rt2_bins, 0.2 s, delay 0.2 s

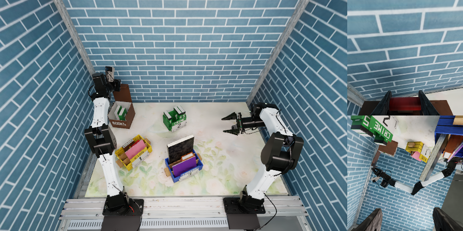R 341 -224 255, 12 93 -35, -94 0 -34, 64. L 660 412 309, 95 -13 -27, -13 -99 0, 36. Camera -130 60 895, 65 -1 -76, -1 -100 1

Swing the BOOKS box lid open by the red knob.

0 128 128 128 128 128 128 77 128 128 128 128 128 128 159
